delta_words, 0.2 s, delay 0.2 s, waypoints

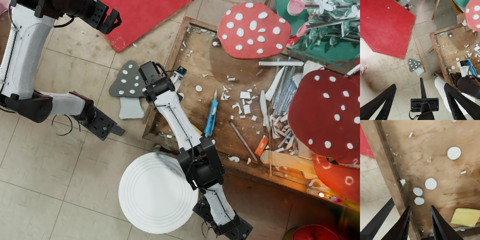R -39 968 224, 11 98 14, 84 -2 -54, 40. L -211 701 412, 28 90 34, 79 -2 -61, 95. Camera 1010, 0 99 15, 100 0 0

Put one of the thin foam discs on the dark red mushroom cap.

R left 4 down 19 near 3 tipaway 0 close 1
